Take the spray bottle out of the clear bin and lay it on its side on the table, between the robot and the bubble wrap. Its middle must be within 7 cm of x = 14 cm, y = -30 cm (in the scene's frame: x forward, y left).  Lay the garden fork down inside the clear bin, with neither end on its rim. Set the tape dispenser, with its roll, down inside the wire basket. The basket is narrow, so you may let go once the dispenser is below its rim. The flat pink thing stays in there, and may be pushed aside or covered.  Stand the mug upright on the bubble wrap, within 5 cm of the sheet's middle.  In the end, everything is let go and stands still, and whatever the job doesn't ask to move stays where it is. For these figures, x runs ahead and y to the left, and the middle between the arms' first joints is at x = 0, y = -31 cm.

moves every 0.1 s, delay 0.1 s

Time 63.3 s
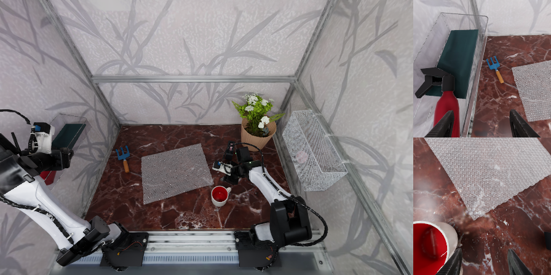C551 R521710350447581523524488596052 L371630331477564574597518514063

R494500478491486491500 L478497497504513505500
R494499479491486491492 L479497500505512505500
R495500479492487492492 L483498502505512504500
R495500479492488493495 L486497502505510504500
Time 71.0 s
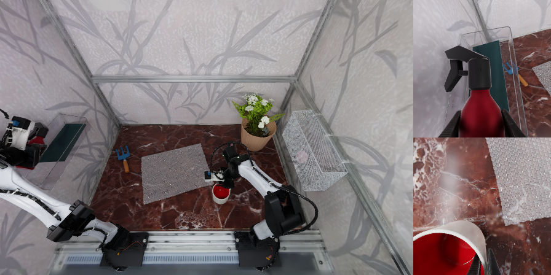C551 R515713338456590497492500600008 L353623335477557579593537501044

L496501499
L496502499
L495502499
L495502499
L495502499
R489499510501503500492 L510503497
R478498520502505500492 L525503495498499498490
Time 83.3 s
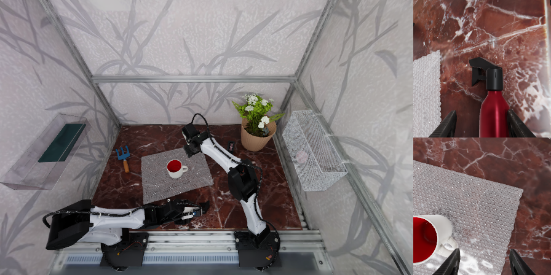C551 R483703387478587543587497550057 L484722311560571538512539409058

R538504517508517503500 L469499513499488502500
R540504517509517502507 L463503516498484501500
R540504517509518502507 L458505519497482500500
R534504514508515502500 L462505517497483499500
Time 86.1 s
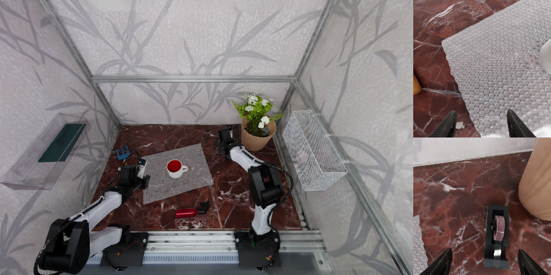C551 R532708401511572568599500485075 L414721355502573568598512484058

R512505501501504499500 L469490526504485496500
R511506501501504499500 L468490525503484497500
R511506501501504499500 L465492524502483497500
R511506501501504499500 L463495523500481497500
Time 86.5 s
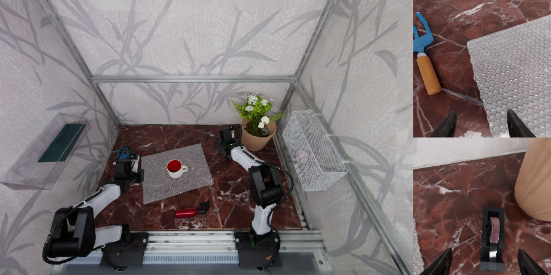C551 R535709402512571569598500482075 L403721362492574567600508502058

R510506501501504499500 L467497518499483498500
R511507501501504499500 L466498518498482497500
R512507501501504499500 L464499517497481496500
R511507500500504499500 L468500514498483497500
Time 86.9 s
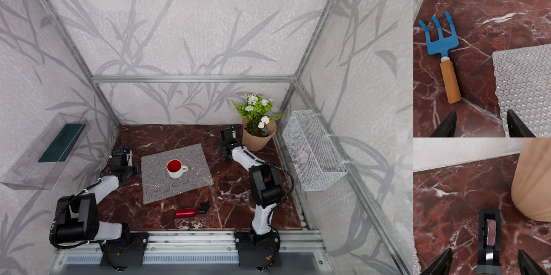C551 R536709403514571569598501480075 L394720368484576563598506518058

R506508499499502499500 L469501513498484497500
R500509499498500499500 L474501511498485497500
R497510499 L473500512498486497500
R497511499497499499500 L479500508498489498500
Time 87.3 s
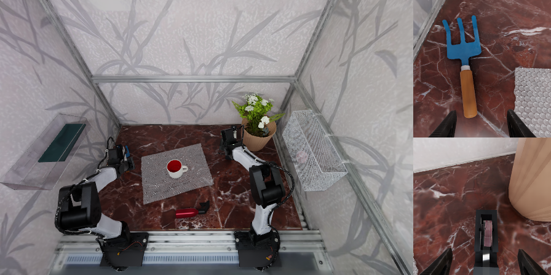C551 R537709403514571569598501479075 L385721373476578558594503534058

R499511499 L482500505498490499500
R500510499 L485501504498491499500
R500510499 L485502504498492499500
R500511499 L486501504499493499500
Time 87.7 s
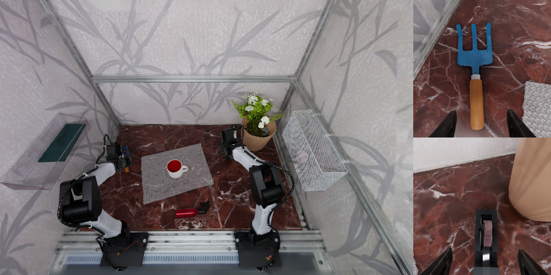C551 R537709403514571569598501479075 L379720376472579555590502544058

R500510499 L487501503499494499500
R500510499 L490501502499495500500
R500510499 L496499501500498500500
R500510499 L501498501501501500500
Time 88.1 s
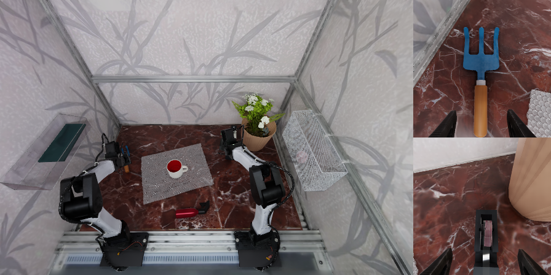C551 R537709403514571569598501479075 L377720378470579553588501548058

R500510499 L503497501
R500510500 L503497501
R500510500 L502497501
R500509500 L501497500
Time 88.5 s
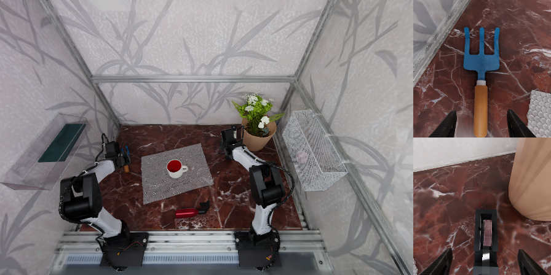C551 R538709402515571569598500479075 L377720378470579553588501548058

R499508500 L501497500
R499507500 L501497500
R500507500 L501497500
R500507501 L501497500
R500507500 L501497500
R499507500 L501497500
R499507501 L501497500
R500507501 L501497500
R500507501 L501497500
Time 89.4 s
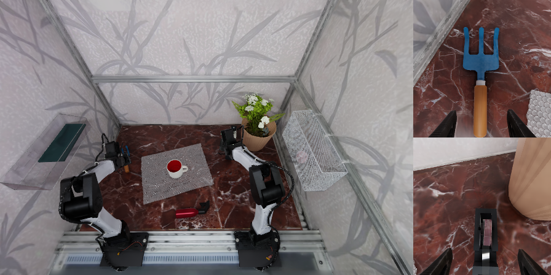C551 R538710402515571569598500479075 L377720378471579554588501547058

R500507501 L500498500
R499507501
R499507501
R499505501
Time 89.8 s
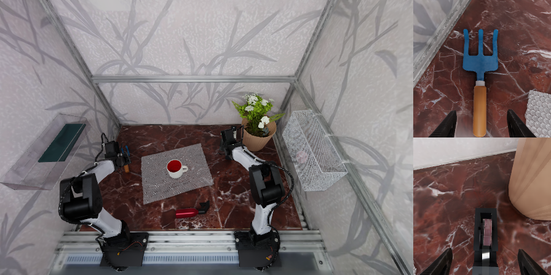C551 R538711402515572568598500479075 L377720378471579554588500547058

R499503501
R499502501
R500502501
R500503501
R499502501
R499502501
R499502501
R500502501
R499502501
R499502501
R499503501
R500502501
R501513508500499501500 L497511505501501499500
R502523515 L494523510501502498500
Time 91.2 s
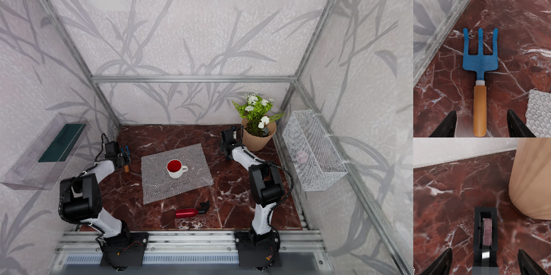C551 R537711402515572568598500479075 L377720378471579555588500547058

R502534518 L491534513
R504537517 L489543514
R503531512501498501500 L492542508498501499500
R501528506 L496536504
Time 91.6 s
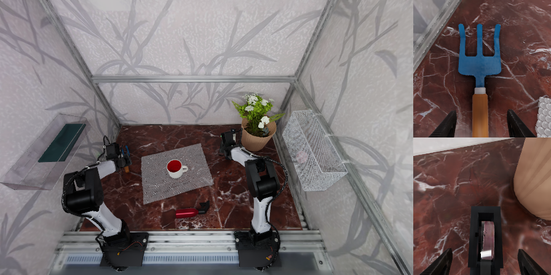C551 R539722406515574566598500479075 L375730381473579554589499545058

R500525501 L497528502
R500525499 L497524502
R499511501501499499500 L496512505500499501500
R498499503502500499500 L495503506501498502500
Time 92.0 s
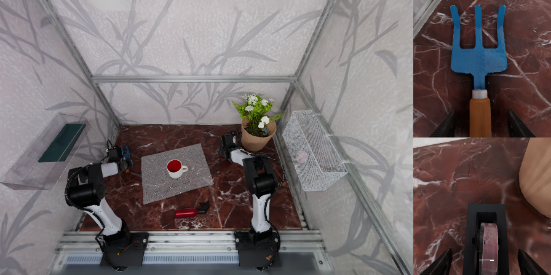C551 R539728407514573566598500479075 L376736381474579555590499544058

R499496503502500499460 L496500505500498501460
R500496503502500499460 L496500505500498501460
R501496503502501499460 L496501505500498501461
R500496503502500499460 L496501505500498501477
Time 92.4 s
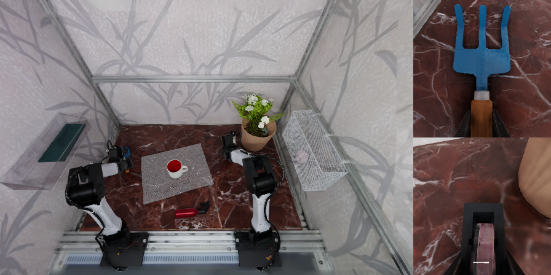C551 R539728407515573566598500479042 L375736381473579555590499545022

R500496503502500499460 L495501505500498501478
R500496503502500499460 L495501505500498501478
R499479508506500500490 L494487508502498502490
R499461514510501501490 L494473512504498502490
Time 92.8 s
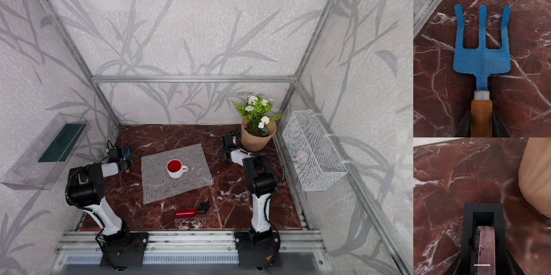C551 R539728407515573566598500479042 L375736381473579555589499545022

R496450513511501501490 L494458512505498502490
R494439511513501502490 L493446511505498502490
R495428507514502501490 L494444508504498502490
R496421504514503501490 L496451504502498501490
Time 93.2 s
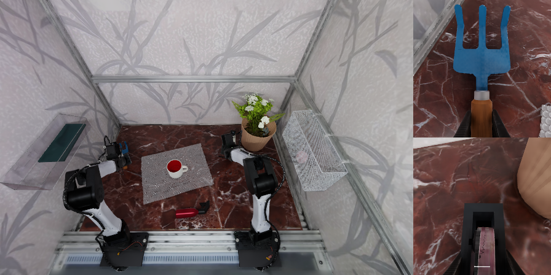C551 R539724406514574566598500479042 L374725384472576558589499545022

R497425502514503501490 L499482495496498500490
R499433501512503501490 L501508489492498498490
R501450501510503501490 L500516490492498498490
R501470501506502500490 L499513493495498499490
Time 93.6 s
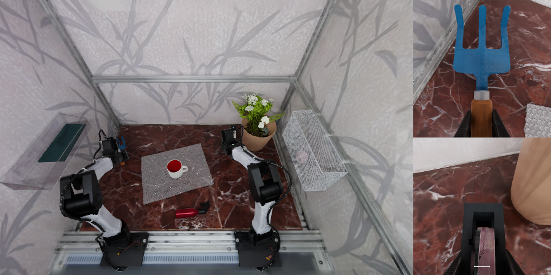C551 R538710405515570570598501479042 L374718383472577558589499545022

R501482501504502500490 L499510496496498499490
R501487501504501501490 L499509497497498500490
R500488503504501501490 L498508498497498500490
R500490503504501501490 L498508498497498500490
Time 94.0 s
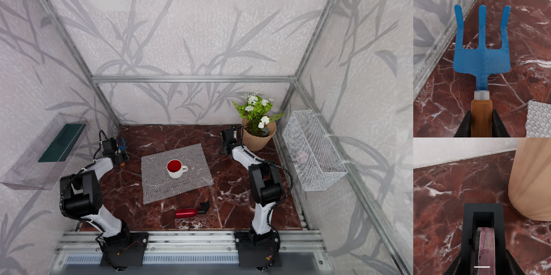C551 R538711403515572568598499479042 L375718382472577557589499545022

R500492503503501501490 L498508498497498500490
R500494502503500501490 L498508498497498500490
R500496502503500501490 L498508498497498500490
R499499502502500501490 L498508498497498500490
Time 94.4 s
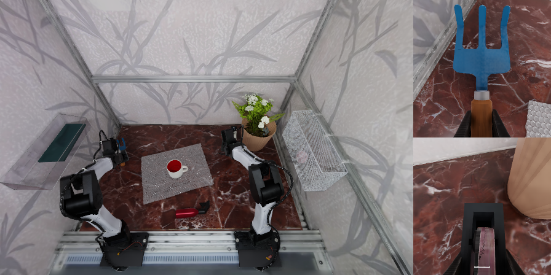C551 R538712402516573566598498479042 L374718382472577557589499545022

R499499502 L498508499
R499498503 L498506500
R499498503 L499503501
R500498503 L499499502
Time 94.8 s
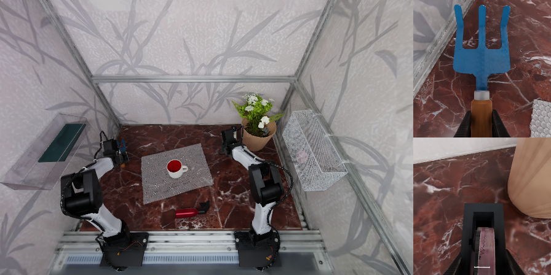C551 R538712402516573566598498479042 L374721381471579554589501546022

R500497503503500501490 L499499502
R499497504503500501490 L499499502
R499496504503500501490 L499499502
R499496504503500501490 L499499502
R499496504503500501490 L499499502
R499496504503500501490 L499499502
R499496504503500501490 L499499502
R499496504503500501490 L499498502
R499496504503500501490 L499498502
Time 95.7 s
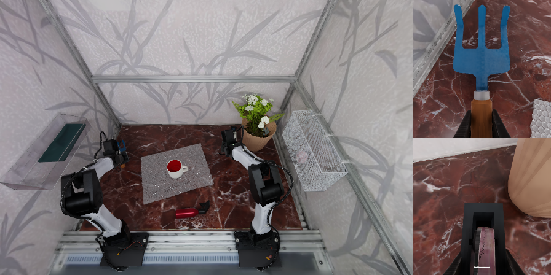C551 R538712402515574566598498479042 L374721381471579554589501546022

R499496504503500501490 L499497502
R499496504503500501490 L500497502
R505484498506501500490 L500497503
R511472491508501499490 L500498502
R514464487508501499490 L499497502
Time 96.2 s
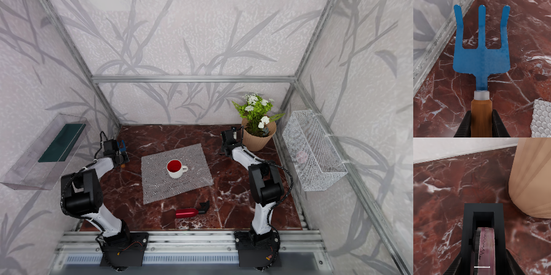C551 R539714400515574566598498479042 L374721381471579554589501546022

R516451483510501499490 L499497502
R519445480510501498490 L500497502
R521451473507501497490 L500497503
R521457469505501496490 L500497502
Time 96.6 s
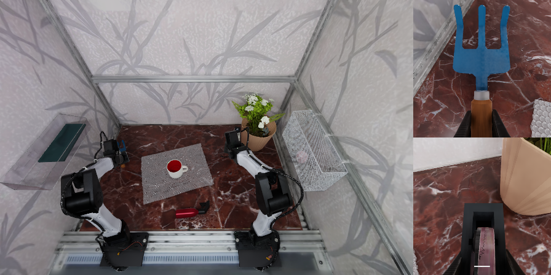C551 R542701395514568572598501479042 L374721381471579554589501546022

R521462466503500496490 L499497502
R521464465503500495490 L499497502
R520460471504499496490 L500497502
R518455477505499497490 L500497503
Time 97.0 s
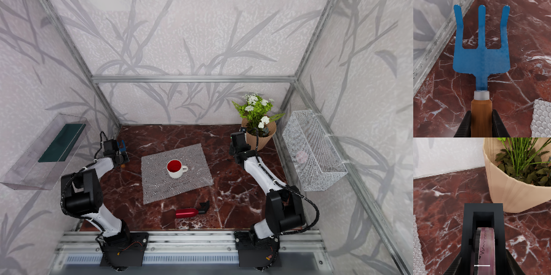C551 R547692386515566574598500480042 L374721381471579554589501546022

R517452482505498498490 L500497502
R512460486504498499490 L499497502
R513456490504497499490 L507490497501503499490
R515450493505497498490 L514483492501506499490
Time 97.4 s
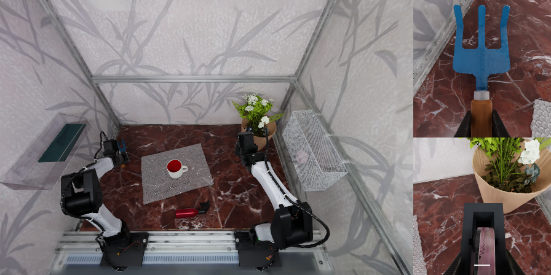C551 R552683381516563576598499480042 L374721381471579554589501546022

R520443493506497497490 L520476487501509499490
R525432492507497497490 L528459479503512499490
R528425490507497496490 L533448472503515500490
R530429493505496495490 L535439470503517500490
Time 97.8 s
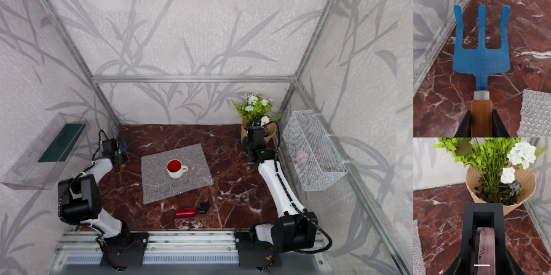C551 R561667380517560578598498480042 L380711377475578558592499540022

R529436496502495495490 L534435470504518501490
R528441495501494495490 L527437465501518501490
R526444495500494495490 L520436461501517501490
R525445493500494495490 L515437456500517501490
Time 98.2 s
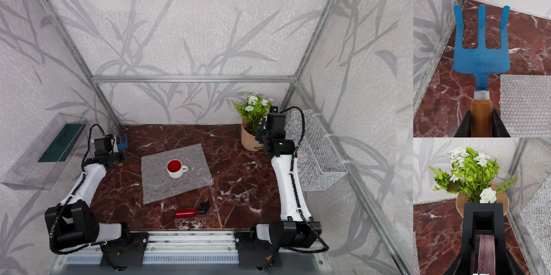C551 R573646381520555581598495479042 L387690369483574564596499527022

R524442491500493495490 L512441451499518501490
R525442491501493495490 L510444450498519501490
R526445492502493495490 L512446450498520501490
R526460495502492495490 L512453460497518501490
